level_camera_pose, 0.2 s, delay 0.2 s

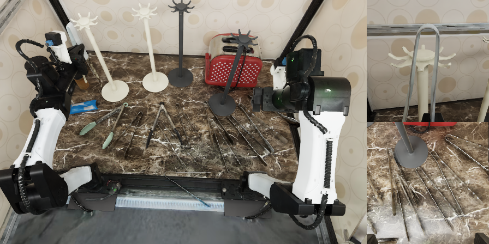R 277 523 358, 1 87 49, 100 0 -2, 91. L -347 495 559, 20 -3 98, 98 0 -20, 3. Camera 862, 2 88 48, 100 -2 0
R569631340501587549600500498091 L413624390520497598598500480003

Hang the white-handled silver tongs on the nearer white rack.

L413623394520498598598499480000
